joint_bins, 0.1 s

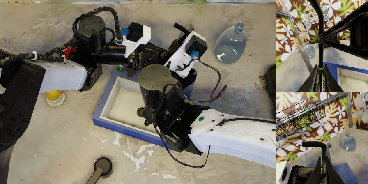R joints 48 100 52 38 65 33, 392 -91 204, 95 -29 -8, -30 -87 -40, 11. L joints -26 130 77 49 63 12, 410 -64 144, -1 -100 -4, -99 1 -14, 18. Camera 4 0 696, 48 0 -88, 0 -100 0

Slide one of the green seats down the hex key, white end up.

128 128 128 128 128 128 0 128 128 128 128 128 128 47
